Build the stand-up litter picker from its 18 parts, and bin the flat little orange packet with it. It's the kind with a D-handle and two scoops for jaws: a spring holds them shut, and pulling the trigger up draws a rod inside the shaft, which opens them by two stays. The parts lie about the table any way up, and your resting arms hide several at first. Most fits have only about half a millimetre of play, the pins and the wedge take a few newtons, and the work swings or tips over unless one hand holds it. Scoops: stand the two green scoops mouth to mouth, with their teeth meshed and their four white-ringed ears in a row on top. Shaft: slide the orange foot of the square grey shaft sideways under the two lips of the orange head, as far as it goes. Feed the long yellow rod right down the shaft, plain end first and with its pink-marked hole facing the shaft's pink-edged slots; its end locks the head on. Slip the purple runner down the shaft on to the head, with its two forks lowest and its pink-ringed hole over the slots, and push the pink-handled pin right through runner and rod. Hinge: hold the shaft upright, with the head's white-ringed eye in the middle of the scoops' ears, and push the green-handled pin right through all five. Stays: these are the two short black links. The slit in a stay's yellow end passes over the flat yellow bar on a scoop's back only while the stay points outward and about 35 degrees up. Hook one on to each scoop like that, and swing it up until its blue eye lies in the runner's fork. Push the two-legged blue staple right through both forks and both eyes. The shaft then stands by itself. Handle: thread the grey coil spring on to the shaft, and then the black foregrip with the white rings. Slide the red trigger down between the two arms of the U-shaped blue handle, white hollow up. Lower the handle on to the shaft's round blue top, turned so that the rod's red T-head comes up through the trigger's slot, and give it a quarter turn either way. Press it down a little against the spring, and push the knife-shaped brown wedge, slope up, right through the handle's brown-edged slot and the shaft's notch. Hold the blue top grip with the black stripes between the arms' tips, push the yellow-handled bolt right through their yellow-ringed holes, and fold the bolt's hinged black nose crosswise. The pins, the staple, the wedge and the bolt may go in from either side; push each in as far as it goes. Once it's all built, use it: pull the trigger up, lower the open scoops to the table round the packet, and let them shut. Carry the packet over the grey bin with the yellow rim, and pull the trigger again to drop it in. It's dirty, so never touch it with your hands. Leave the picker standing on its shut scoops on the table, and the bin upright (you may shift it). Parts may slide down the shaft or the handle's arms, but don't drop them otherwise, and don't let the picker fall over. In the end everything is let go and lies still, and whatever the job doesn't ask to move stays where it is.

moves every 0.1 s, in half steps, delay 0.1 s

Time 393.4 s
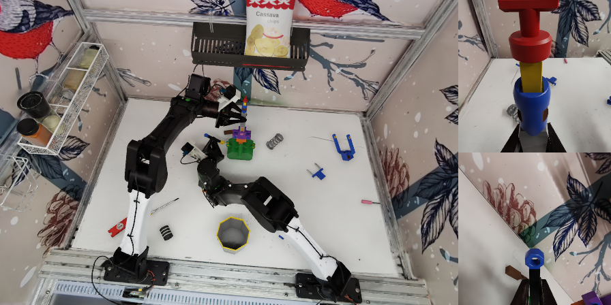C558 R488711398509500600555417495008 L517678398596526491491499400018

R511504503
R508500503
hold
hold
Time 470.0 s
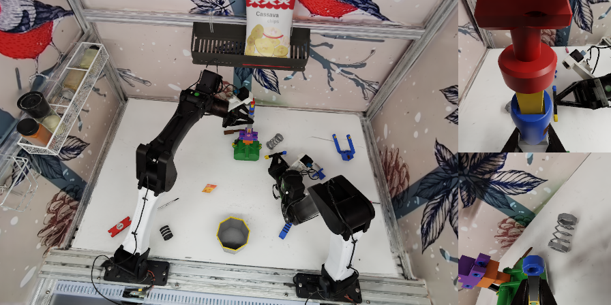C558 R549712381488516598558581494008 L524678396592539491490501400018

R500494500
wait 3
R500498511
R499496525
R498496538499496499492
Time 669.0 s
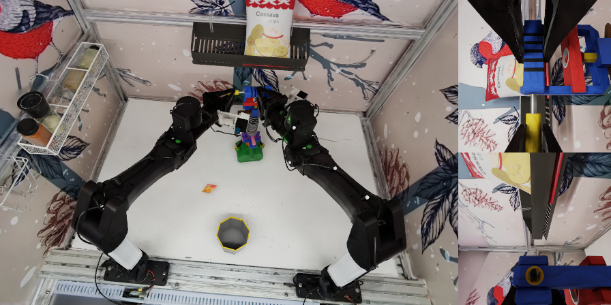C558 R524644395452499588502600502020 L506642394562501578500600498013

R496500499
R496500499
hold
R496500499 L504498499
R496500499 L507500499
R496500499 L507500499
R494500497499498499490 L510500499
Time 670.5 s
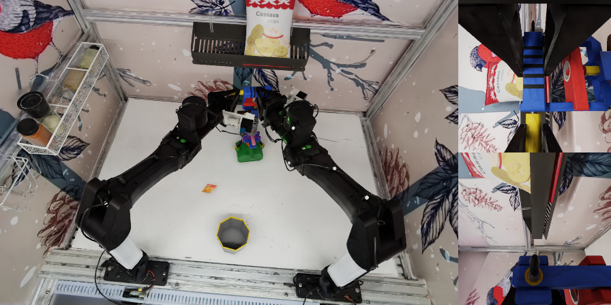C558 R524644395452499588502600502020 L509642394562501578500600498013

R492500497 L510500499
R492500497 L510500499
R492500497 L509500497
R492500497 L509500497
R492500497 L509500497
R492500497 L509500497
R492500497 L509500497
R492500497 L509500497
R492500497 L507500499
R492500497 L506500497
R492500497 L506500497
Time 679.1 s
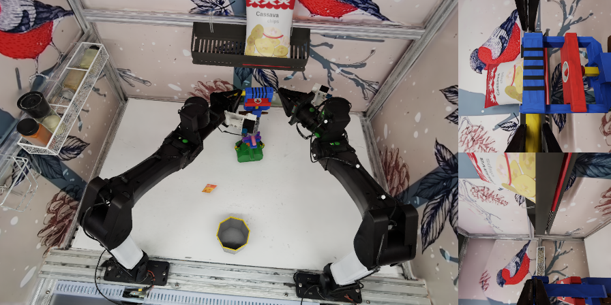C558 R540642395439496579500600504000 L511643394563501578500600498013

R500506500
R499506501
R499506501
R499506501
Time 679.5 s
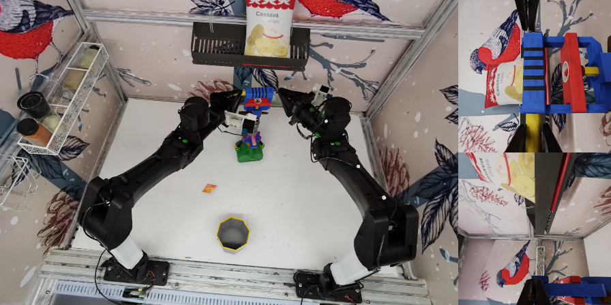C558 R541642395439497579500600504000 L511643394563501577500600498013

R499506501
R499506501
R499506501
R499506501
R499504501
R500508503
R500512503
R499514504
R499518504
R500518506
R500518506
R499518504
R499518504
R499518504
R499518504
R499518504
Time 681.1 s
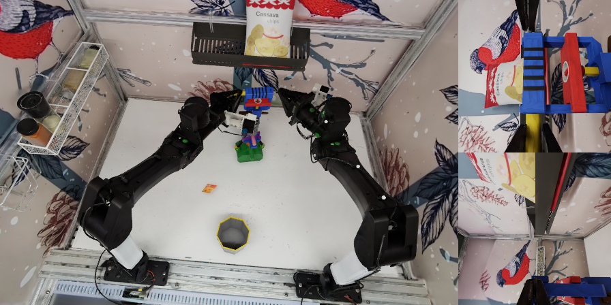C558 R541642395439496579500600505000 L511643394563501577500600498013

R499518504
R499516504
R500516503
R500516503
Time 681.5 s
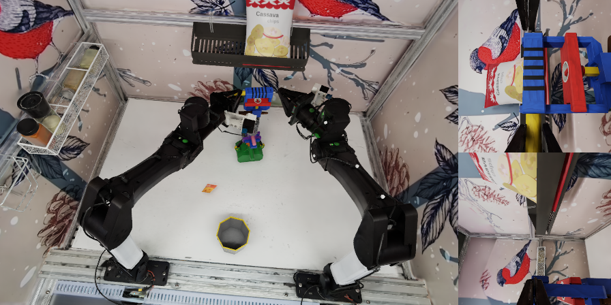C558 R540642395439495579500600506000 L511643394563501578500600498013

R500516503
R500516503
R500516503
R500516503
R500516503
R500516503
R500506500
R500496494493500501500
R502488490493498501500
R503482486493498501500
R509484478493498501500
R518488469493500501500
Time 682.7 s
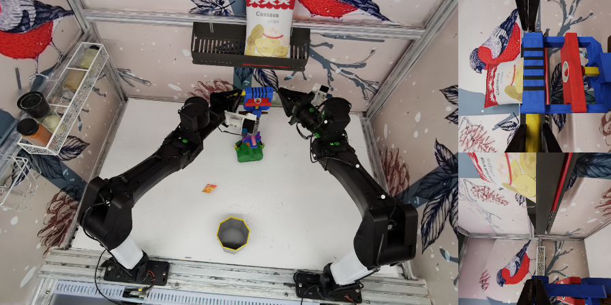C558 R541642395439496579500600504000 L511643394563501577500600498013

R518492466
R513496465
R501484472506498503500
R492422474528496506500
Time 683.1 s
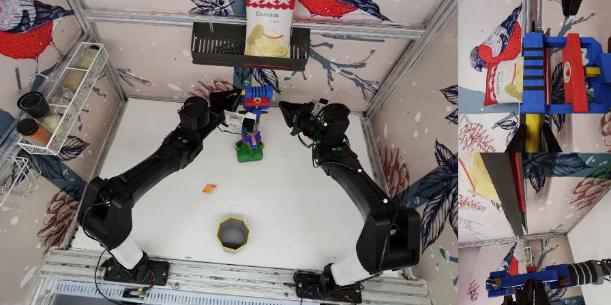C558 R543660392440516578503598483000 L510643394563501578502600497013

R488382479541498508500
R490370481545498509500
R489364488547498508500
R483358494548498509500
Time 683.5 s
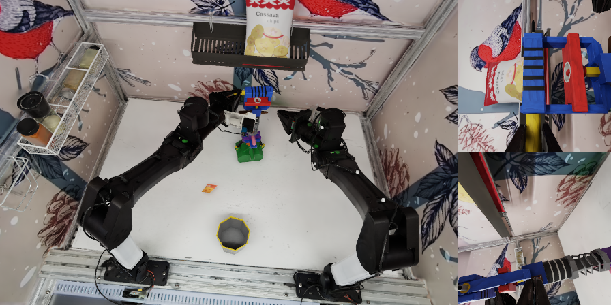C558 R543663391440518578504598480000 L510643394563501578502600497013

R483356494548498509500
R487354496548498509500
R493354496549500511500
R496352496551500510500
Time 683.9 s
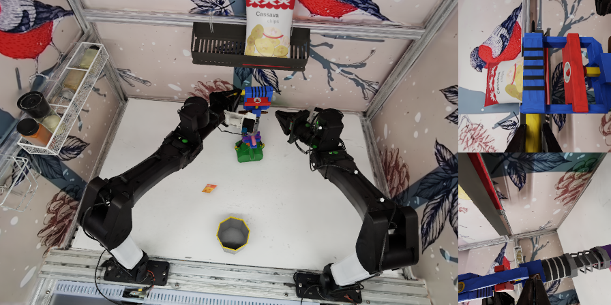C558 R542664391439519577504598479000 L510642394563501578501600498013

R496352496551500510500
R496352496551500510500
R496356496548500509500
R493370498544500508500
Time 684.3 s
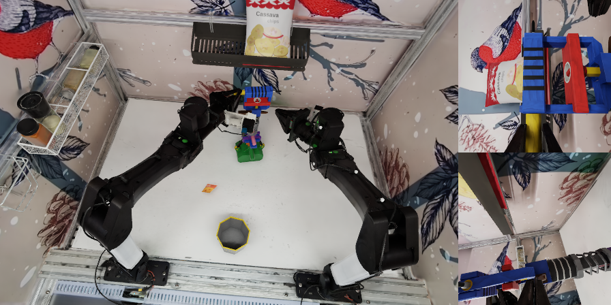C558 R541658392439513578503599485000 L510642394563501578501600499013

R494398497535500508500
R497430497525500506500
R500458497518502505500
R501466499514502503500
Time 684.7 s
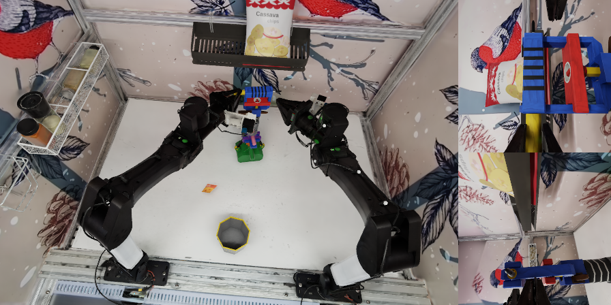C558 R540649392438505579501600495000 L510642394563501578501600499013

R501468499514502503500
R501468499514500503500
R501470499513500504500
R501476499511500503500
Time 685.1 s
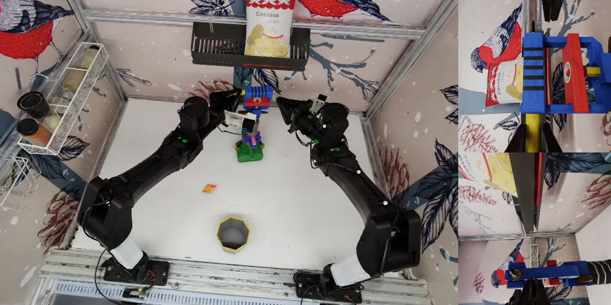C558 R540647392439502579501600498000 L510642394563501578501600499013

R500484497507500502500
R500492497
hold
hold
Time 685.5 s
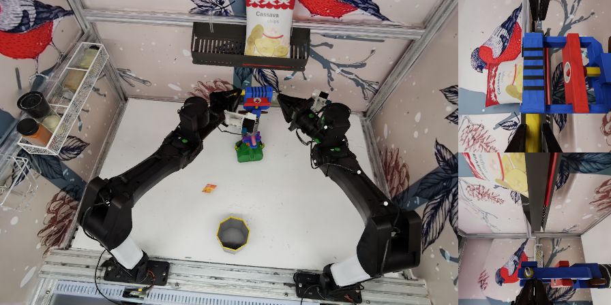C558 R540645391439498579500600502000 L510642394563501578501600499013

R500506500
R500506500
R500506500
R500506500
R500506500
R500506500
R500506500
R500506500
R500500503
R499494504
R501490510
R503484514
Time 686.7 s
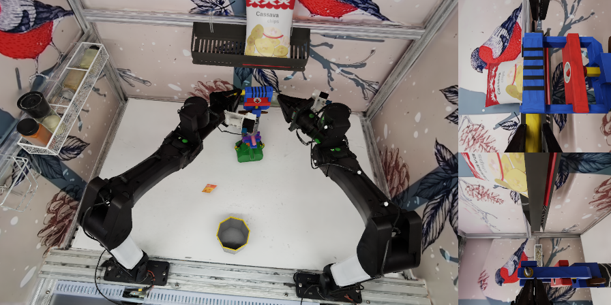C558 R540645392439499579500600501000 L510642394563501578501600499013

R505486520
R508496526
R506510530
R505518534
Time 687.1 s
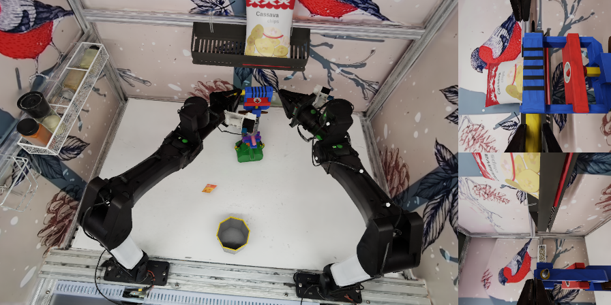C558 R540640393439496579499600504000 L510642394563501578501600499013

R505522531
R502520528
R497516525
R495514524
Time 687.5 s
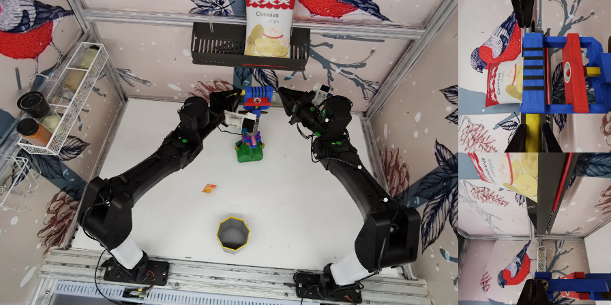C558 R540641395439497579499600503000 L510642394563501578500600499013

R497516523
R500518520
R502518517
R501518516
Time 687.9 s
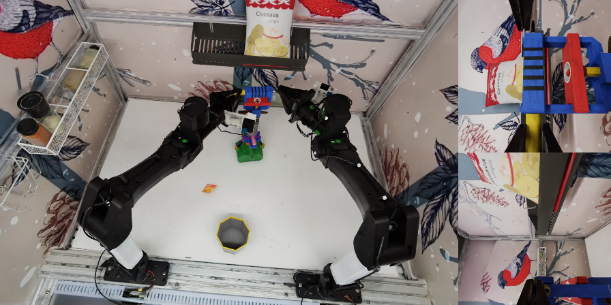C558 R540640396439497579499600503000 L510642394563501578500600499013

R501518516
R500516514
R500510508
R500510503
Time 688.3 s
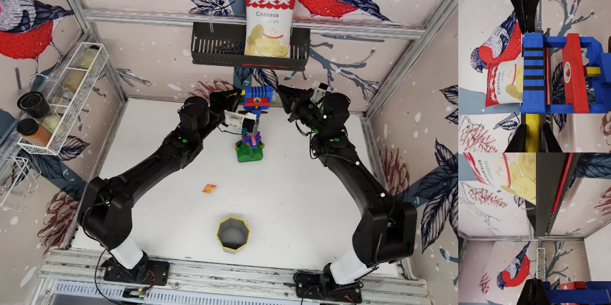C558 R540641398439498579500600502000 L510642394563501578500600499013

R500510500
R500510500
R501510501
R501510501
R501508501
R500508500
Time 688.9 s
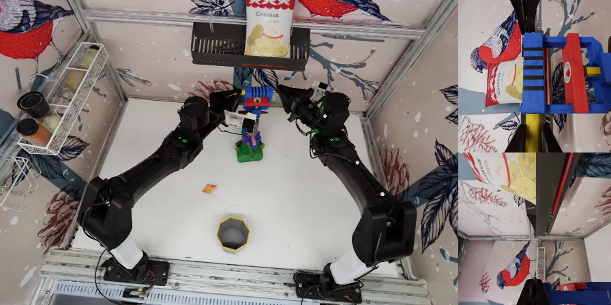C558 R540641397438498579500600502000 L510642394563501578500600499013

R501508501
R500508503
R500508503
R499508493
R499508484
R498508477
R499508473
R499504473
R501506475
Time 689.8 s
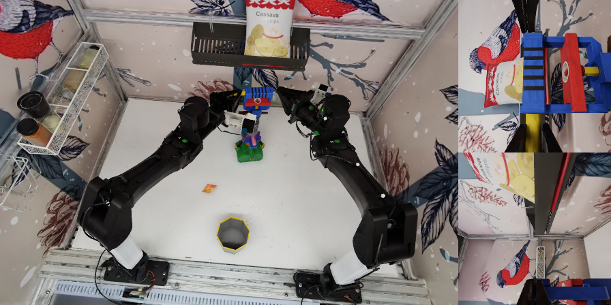C558 R540642396438498579500600502000 L510643394563502578500600498013

R499506473
R499506473
R499508479
R497512486
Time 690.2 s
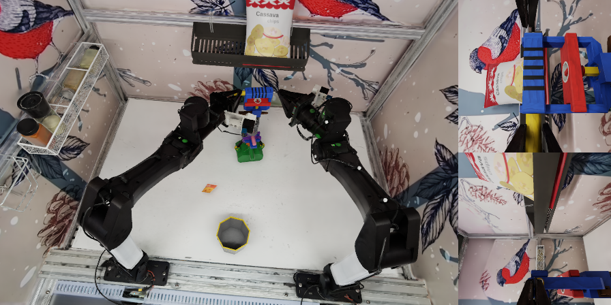C558 R540643394438498579500600502000 L510643394563502578500600498013

R497510489
R499500490
R499480490508502500500
R499476490510502502500
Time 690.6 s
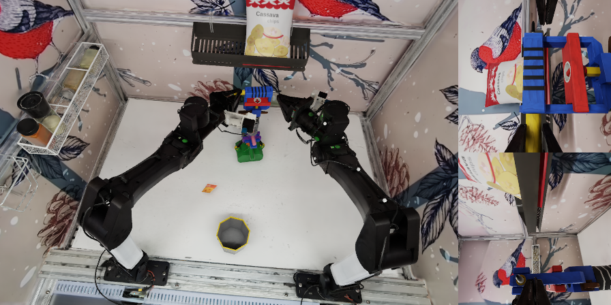C558 R540647393438502579500600498000 L510642394563501578500600498013

R499476490510502502500
R499474490510502502500
R497470491511502500500
R497468491511500500500
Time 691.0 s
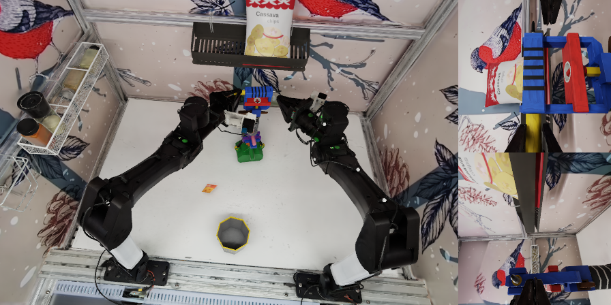C558 R540648393439503579500600497000 L510642394563501578500600498013

R499470490510500502500
R502474493508500500500
R501484496506500500500
R500496500
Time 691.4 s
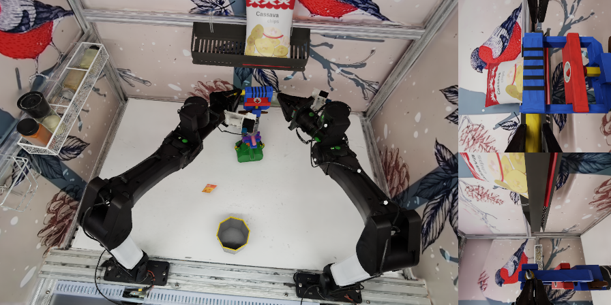C558 R540644392439498579500600502000 L510642394563501578500600498013

R500504503
R499506501
R499506501
R499504501
R499506501
R499504501
R499504501
R500504503
R501504501
R498504507
R497506511
R500506517
R501506521
R501504521
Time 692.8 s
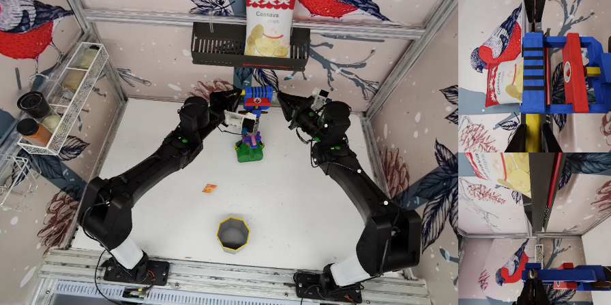C558 R540644393439499579500600502000 L510642394563501578500600498013

R504498521
R505496523
R505496526
R504496527
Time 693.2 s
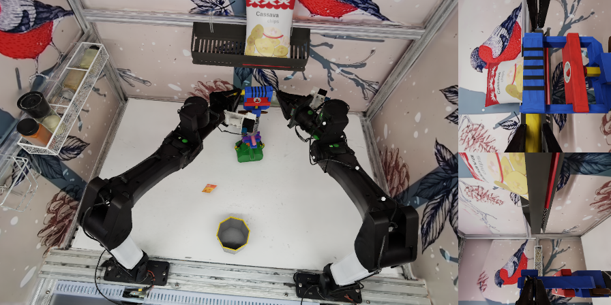C558 R539645395439499579500600501000 L510642394562501578500600498013

R502494520
R503494514
R504492510
R504494510
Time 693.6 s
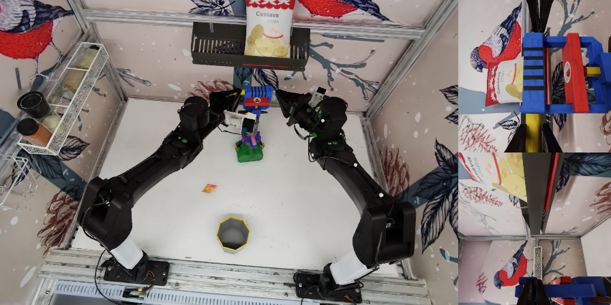C558 R539645396439499579500600501000 L510642394562501578500600498013

R504494510
R504492510
R504492507
R503492503
R503492500
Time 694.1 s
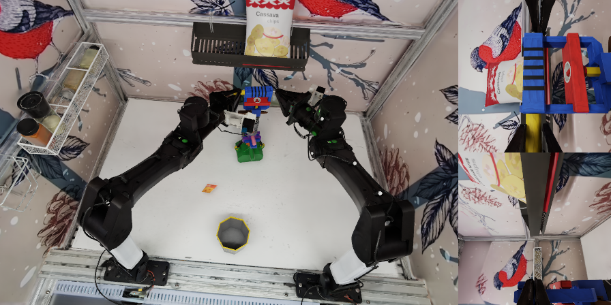C558 R539645397439500579500600500000 L510642394563501578500600498013

R503492500
R503492500
R503492500
R503492500
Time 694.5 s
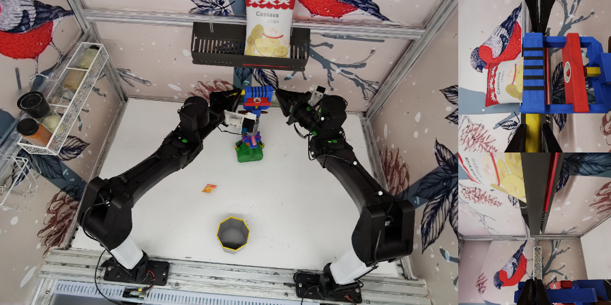C558 R539645397438500578500600500000 L510642394563501578500600498013

R501494501
R501494501
R500494500
R500494500
R500494500
R500494500
R504494501501508501500
R507496504501514501500
R511496506501520501500
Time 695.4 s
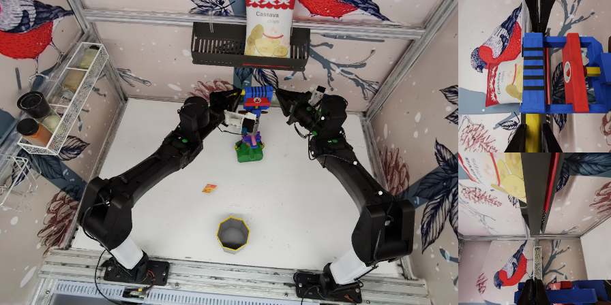C558 R540645398439500579500600500000 L510642394563501578501600499013

R515496507501524501500
R515498505501526501500
R514500503501528501500
R517500500501528501500
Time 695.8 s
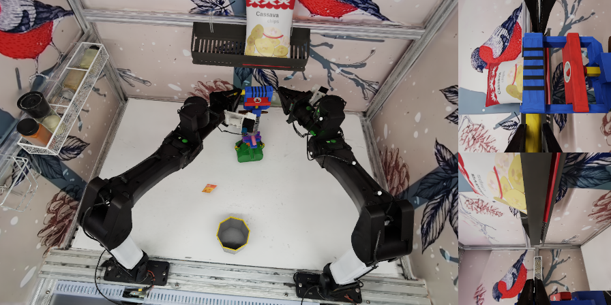C558 R542645400448500585500600500000 L510642394563501578501600499013

R518500499501528501500
R517498495501528501500
R516496490501528501500
R510496485500526500500
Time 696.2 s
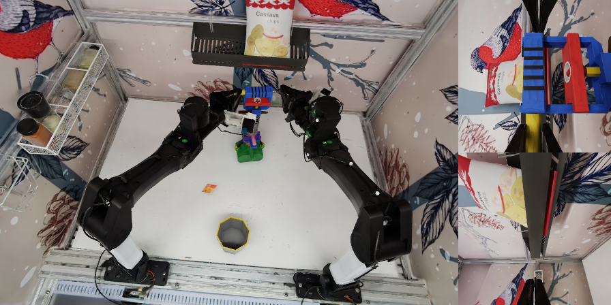C558 R544644402459498591500600502000 L510642394563501577501600498013

R509504483497524500500
R506516486493524498500
R504526487490524498500
R502530487489518497500
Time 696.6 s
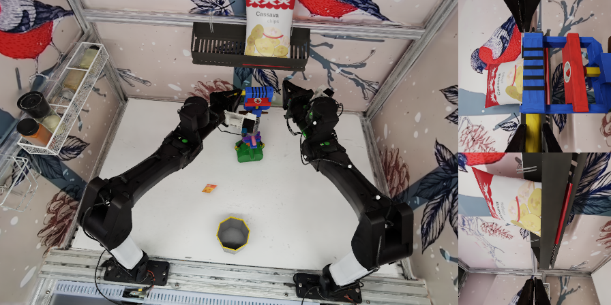C558 R545640401470494595498600506000 L511642394563501577501600498013

R502530487489512497500
R502532487489508497500
R500532486490504496500
R496532484490500496500
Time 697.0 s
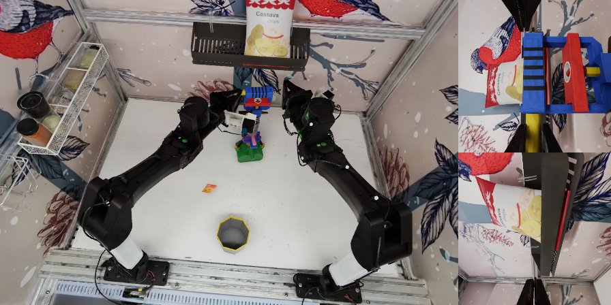C558 R546640401475494597498600506000 L511642394563501577501600498013

R495532486490500496500
R495528489490500496500
R494522494492500497500
R497520497493500498500
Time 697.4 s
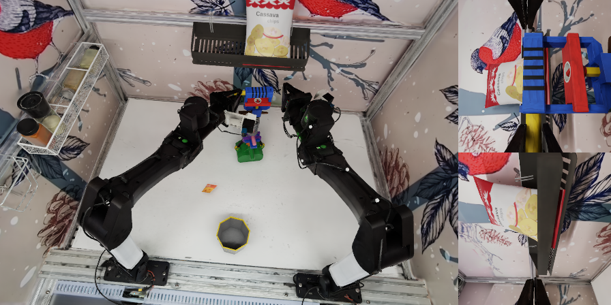C558 R545642400475496597499600504000 L511642394563501577501600498013

R500516500
R500508500
hold
hold
